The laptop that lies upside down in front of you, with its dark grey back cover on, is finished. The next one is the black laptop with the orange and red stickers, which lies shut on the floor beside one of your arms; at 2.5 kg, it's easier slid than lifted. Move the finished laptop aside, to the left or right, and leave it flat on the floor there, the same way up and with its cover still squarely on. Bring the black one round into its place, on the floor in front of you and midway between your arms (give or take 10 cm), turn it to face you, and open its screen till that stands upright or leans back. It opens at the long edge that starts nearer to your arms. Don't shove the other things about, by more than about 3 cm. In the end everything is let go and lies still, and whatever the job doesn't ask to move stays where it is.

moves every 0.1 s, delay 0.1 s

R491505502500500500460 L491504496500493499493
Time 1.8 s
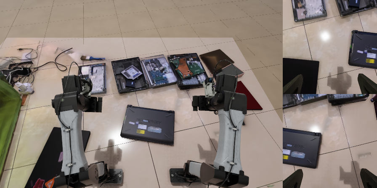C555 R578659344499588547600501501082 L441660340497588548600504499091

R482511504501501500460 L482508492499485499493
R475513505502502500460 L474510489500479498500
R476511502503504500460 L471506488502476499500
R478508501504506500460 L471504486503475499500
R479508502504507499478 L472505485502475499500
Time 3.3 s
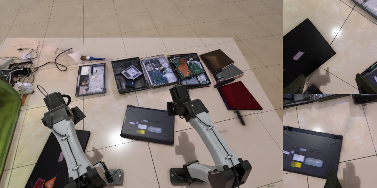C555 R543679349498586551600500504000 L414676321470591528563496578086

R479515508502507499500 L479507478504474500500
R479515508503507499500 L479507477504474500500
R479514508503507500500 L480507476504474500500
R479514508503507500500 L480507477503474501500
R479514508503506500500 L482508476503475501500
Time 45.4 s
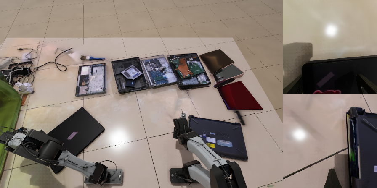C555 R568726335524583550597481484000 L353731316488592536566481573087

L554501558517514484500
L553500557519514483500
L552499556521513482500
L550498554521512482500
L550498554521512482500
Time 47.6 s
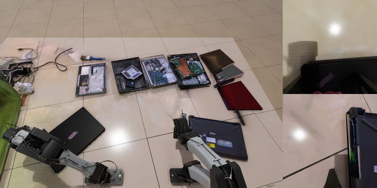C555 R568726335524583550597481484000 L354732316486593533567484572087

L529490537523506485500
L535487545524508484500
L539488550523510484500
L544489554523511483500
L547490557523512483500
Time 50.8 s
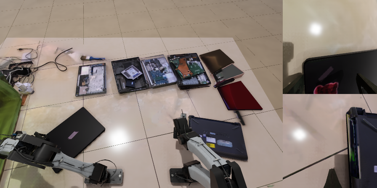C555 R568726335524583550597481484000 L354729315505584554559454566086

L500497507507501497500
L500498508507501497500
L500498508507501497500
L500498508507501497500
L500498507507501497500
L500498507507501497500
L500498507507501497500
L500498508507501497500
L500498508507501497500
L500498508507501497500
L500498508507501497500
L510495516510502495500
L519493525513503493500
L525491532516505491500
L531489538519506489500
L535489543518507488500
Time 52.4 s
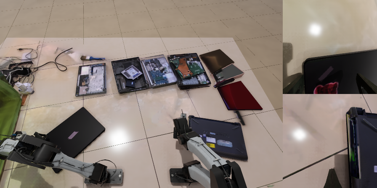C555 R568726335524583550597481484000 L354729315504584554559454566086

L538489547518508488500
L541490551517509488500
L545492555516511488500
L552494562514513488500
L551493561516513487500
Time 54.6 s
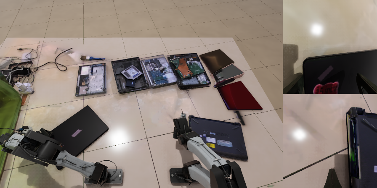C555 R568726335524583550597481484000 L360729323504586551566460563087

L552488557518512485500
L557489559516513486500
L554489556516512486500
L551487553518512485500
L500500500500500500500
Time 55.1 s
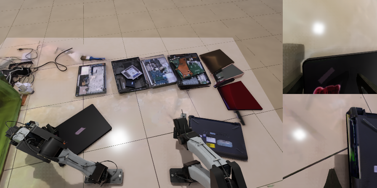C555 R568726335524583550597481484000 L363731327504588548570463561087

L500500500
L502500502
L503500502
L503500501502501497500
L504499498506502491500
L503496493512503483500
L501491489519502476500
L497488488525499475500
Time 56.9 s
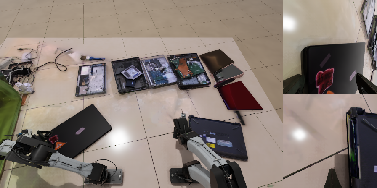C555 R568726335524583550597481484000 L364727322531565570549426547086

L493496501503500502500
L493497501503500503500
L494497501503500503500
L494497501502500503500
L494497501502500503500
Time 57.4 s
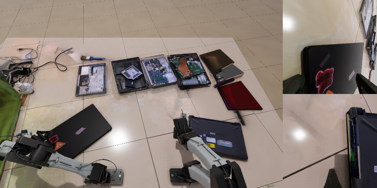C555 R568726335524583550597481484000 L364727322531563571548425546086

L494497501502500503500
L495498501501500503500
L496498500
L497499499
L498499499
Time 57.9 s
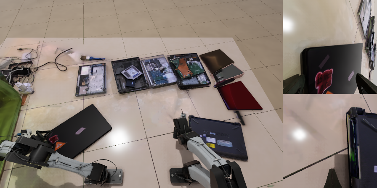C555 R568726335524583550597481484000 L364726322530562572549425544086

L498499499
L498499499
L498499499
L499500498
L500501498
L500501497
L500501497
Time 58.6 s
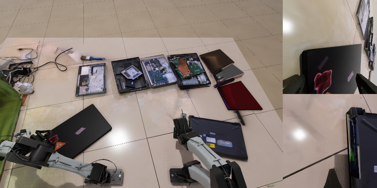C555 R568726335524583550597481484000 L363725323530561573549424543086

L510498508501502498500
L520495520503503495500
L519495519503503495500
L524492525505503493500
L529489531508504491500
L532489533508504491500
L533490535508505491500
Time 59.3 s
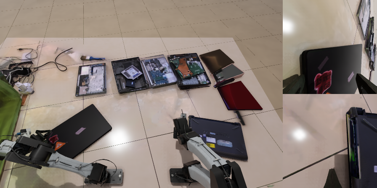C555 R568726335524583550597481484000 L363726323529563572550426544086

L537491539508506490500
L542492542508507489500
L549493548508509488500
L556494554509510487500
L555493552510509485500
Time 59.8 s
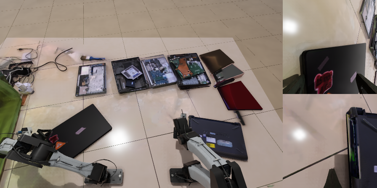C555 R568726335524583550597481484000 L364726324528567569556431545086

L561493553510509482500
L558493547510507480500
L564493548510508479500
L561493544509507478500
L500500500500500500500
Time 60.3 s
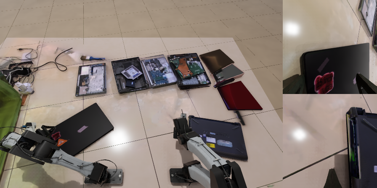C555 R568726335524583550597481484000 L366726329528568568561433542086

L500500500500500500500
L503499503
L503499503
L511493514504500492500
L519486525507500486500
L520486527507500486500
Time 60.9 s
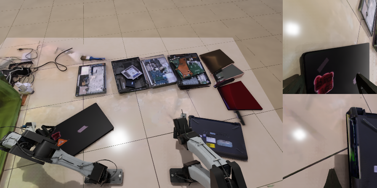C555 R568726335524583550597481484000 L366726329529568567560433543086

L526482533511501485500
L533477539514502483500
L535478541515503483500
L537479542515503483500
L537480540514503483500
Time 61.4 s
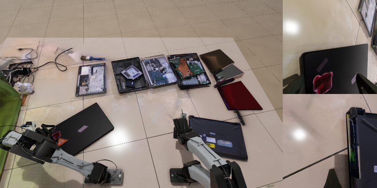C555 R568726335524583550597481484000 L366725331530568567560432542087

L537481537513503483500
L536482535512502484500
L536483533512502484500
L539484533511503483500
L542484535511504483500
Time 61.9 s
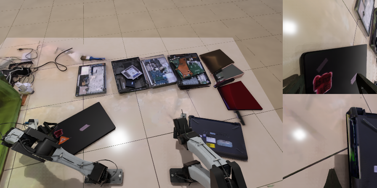C555 R568726335524583550597481484000 L368725334532567567560431540087

L545485538511505483500
L549486540510506483500
L553487543510507483500
L557487546510508483500
L557487544510507482500
L500500500500500500500
hold
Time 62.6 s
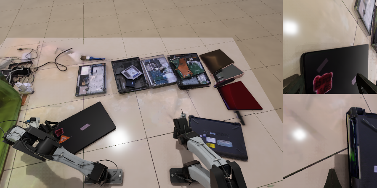C555 R568726335524583550597481484000 L369725336532568566562433540086

L502499502
L503499502
L498501502501500497500
L490504500501499493500
L486506499502499491500
L488506498502499494500
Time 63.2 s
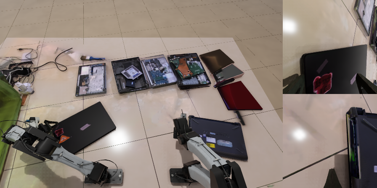C555 R568726335524583550597481484000 L367724338535565567559429538086

L495510494500499496500
L498509492498499498500
L498509491497498498500
L498509491497498498500
L499509490497498497500
L499509491497498497500
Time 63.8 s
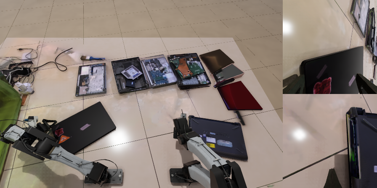C555 R568726335524583550597481484000 L366724338536564568558427537086

L499509492497499498500
L501507495
L501504497
L501502498
hold
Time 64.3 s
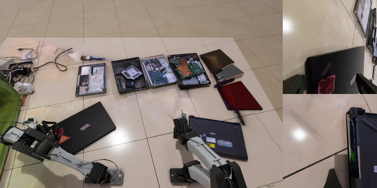C555 R568726335524583550597481484000 L365726336537564567557427539086

hold
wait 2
L503500502
L505500504
L508499506501500499500
L510498507
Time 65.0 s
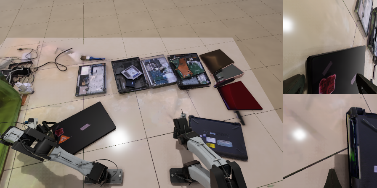C555 R568726335524583550597481484000 L366728336537565567556427540086

L509494508502500498500
L507492509
L508489511504501499500
L509488513504501499500
L509488512504501499500
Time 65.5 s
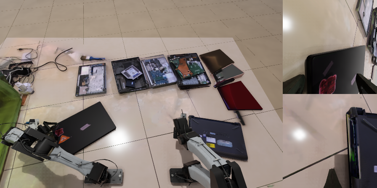C555 R568726335524583550597481484000 L367728336538563567555426539086

L508489511504501500500
L507490510503501500500
L508490509503501499500
L508489509503501499500
L507489510503501500500
L507490509503501500500
L507490509503501500500
L506490509503501499500
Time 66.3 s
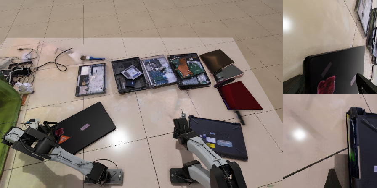C555 R568726335524583550597481484000 L367728337537564567555426539086

L506490509503501499500
L505490509503500499500
L505490508503500499500
L505490508504500498500
L505490508504500498500
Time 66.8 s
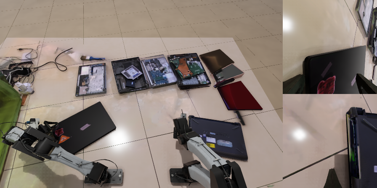C555 R568726335524583550597481484000 L367728337537565567556427540086

L505490508504500498500
L505490508504500498500
L505490508504500498500
L505490508504500498500
L505490508504501498500
L494490500508505504460
L482490491511508509460
L476489488516511512460
L470497486519512515460
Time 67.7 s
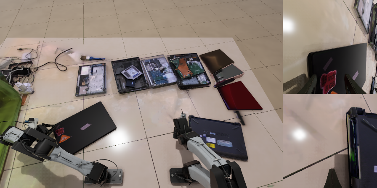C555 R568726335524583550597481484000 L366720338539559570563427526026

L463517476514512521464
L464526468511512522485
L469529467510511523500
L474531470510512524500
L480532473509512523500
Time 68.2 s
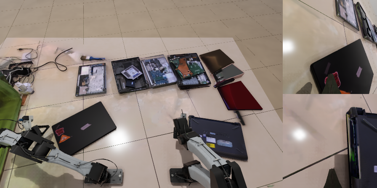C555 R568726335524583550597481484000 L360721335538553576580440501000

L481534475509512523500
L483534475508512523500
L485535475508512523500
L488536475508511522500
L491539475508511520500
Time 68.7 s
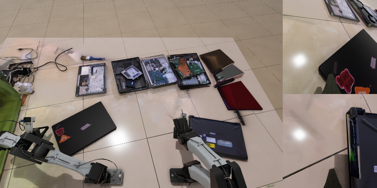C555 R568726335524583550597481484000 L359723336537550578591465479000

L493539475508511519500
L493537475508511520500
L493537476508511520500
L493537476508511520500
L496537478504508516500
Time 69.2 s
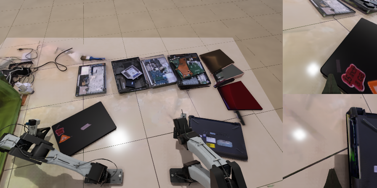C555 R568726335524583550597481484000 L360726336538545581592492461000

L499536480501505511500
L498532480498502506500
L497525482497501504500
L496522483496500504500
L497521484496500503500
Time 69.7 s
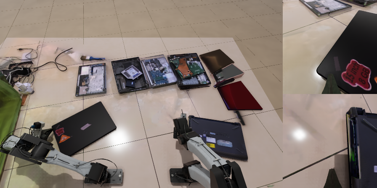C555 R568726335524583550597481484000 L362730336538543582591498458000

L498520485495500503500
L499520485493501504500
L499520485492502504500
L497520484492502503500
L495520483492501504500
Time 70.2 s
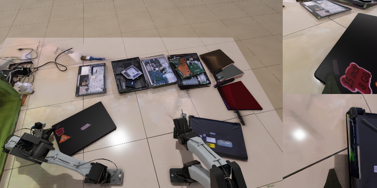C555 R568726335524583550597481484000 L363730337538540583591499458000

L493521482492501505500
L494521481492501504500
L494520481491501504500
L494520482491501504500
L496520484491501503500
L496519484492501503500
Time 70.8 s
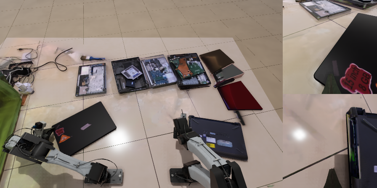C555 R568726335524583550597481484000 L363730337538540583591500458000

L497519485492501503500
L498518486492501502500
L499518487491501501500
L500518487491501501500
L500518487491502501500
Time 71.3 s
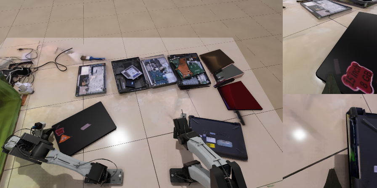C555 R568726335524583550597481484000 L362730337537541584591502459000

L501518487491502500500
L501518488491502500500
L501518488491502500500
L501518488491502500500
L501518488491502500500
L501518488491501500500
L501518488491502500500
L500500500500500500500
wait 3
L497495495495500501500
L494489491490500501500
L490490488490500501500
L486492486492499501500
L486492489496499500500
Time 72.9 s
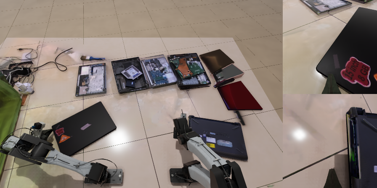C555 R568726335524583550597481484000 L360730333537549579591500458000

L488492495
L491496500502498497500
L493499501502498497500
L493497501503498496500
L492494501503498497500
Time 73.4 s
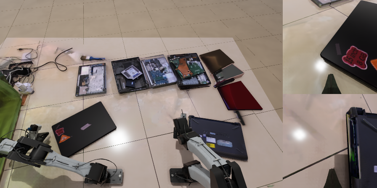C555 R568726335524583550597481484000 L357730329536552577591497459000

L494494503504498498500
L497494505504499498500
L498494507504499498500
L498494508505499498500
L498494508505499498500
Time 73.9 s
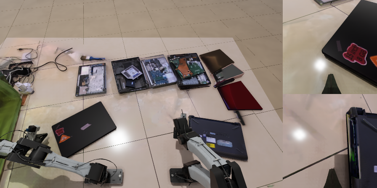C555 R568726335524583550597481484000 L356730327536553577591497459000

L498494508505499498500
L499494508504499498500
L500494507504499498500
L500496505503499499500
L500498503
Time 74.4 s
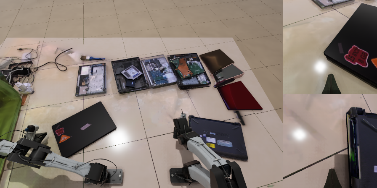C555 R568726335524583550597481484000 L355728329536549579592497460000

hold
hold
hold
L503508500
L507520501
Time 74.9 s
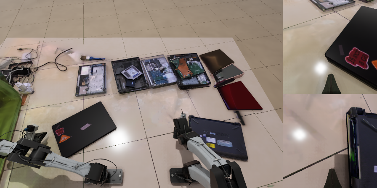C555 R568726335524583550597481484000 L354729329535549580592499461000

L511525501500501499500
L512517500
L508508501
L507505501
L506505501
